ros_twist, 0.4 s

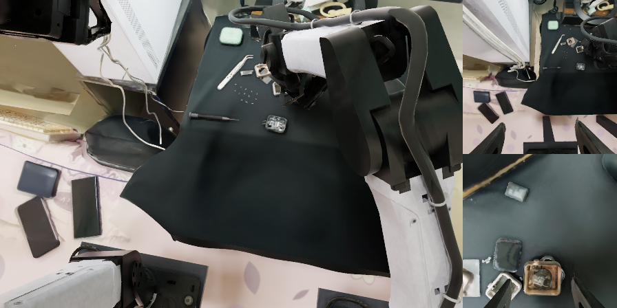R 459 -26 39, 35 -23 -91, -58 -81 -1, 59. L 270 243 424, 44 -1 -90, -2 -100 0, 70. Camera 60 6 681, 32 15 -94, 18 -98 -9

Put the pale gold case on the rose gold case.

right_twist: {linear: {x: -0.075, y: -0.053, z: 0.092}, angular: {x: -0.02, y: 0.03, z: 0.26}}
right_gripper: {position: 0.060}
left_twist: {linear: {x: 0.059, y: -0.061, z: -0.098}, angular: {x: 0.00, y: -0.01, z: -0.33}}
left_gripper: {position: 0.053}
